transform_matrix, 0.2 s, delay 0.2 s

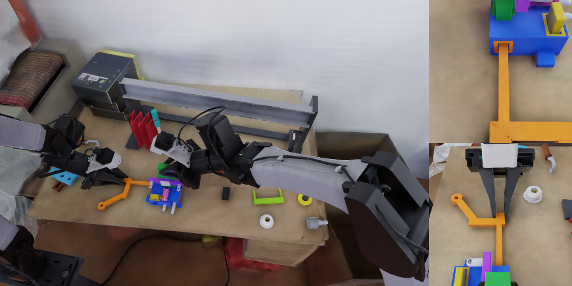R 252 135 107, -4 87 -50, 100 5 1, 14. L 247 272 16, 5 -81 -58, -100 -6 0, 15. Camera -49 -39 673, 57 10 -81, 17 -99 0
right matrix: -0.037 0.999 -0.037 0.252 0.496 0.051 0.867 0.135 0.868 0.014 -0.497 0.107; gripper: 0.014
left matrix: 0.031 -0.998 0.050 0.247 -0.578 -0.059 -0.814 0.272 0.816 -0.003 -0.579 0.016; gripper: 0.015

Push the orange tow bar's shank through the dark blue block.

right matrix: -0.007 0.999 -0.054 0.244 0.546 0.049 0.836 0.124 0.838 -0.023 -0.545 0.080; gripper: 0.000
left matrix: 0.037 -0.997 0.066 0.254 -0.590 -0.075 -0.804 0.242 0.806 -0.009 -0.591 0.018; gripper: 0.000
